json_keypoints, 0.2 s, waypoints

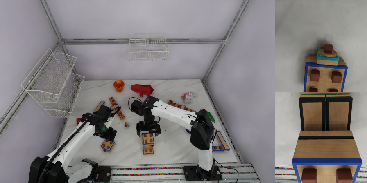R 178 -7 123, -26 0 -97, 5 -100 -1, 87. L 188 238 105, 12 -4 -99, -32 -95 0, 87. Camera -127 62 878, 65 -1 -76, -2 -100 0
{"right": {"points": [208.7, -7.0, 238.5, 175.0, 46.6, 123.4, 180.1, -60.5, 121.9]}, "left": {"points": [173.1, 243.4, 224.1, 170.6, 187.6, 105.1, 205.4, 289.0, 105.2]}}

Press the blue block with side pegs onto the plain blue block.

{"right": {"points": [207.3, -8.7, 243.3, 173.4, 43.2, 127.4, 178.6, -63.8, 127.6]}, "left": {"points": [163.7, 242.3, 210.7, 145.1, 192.2, 90.6, 188.3, 290.4, 90.9]}}
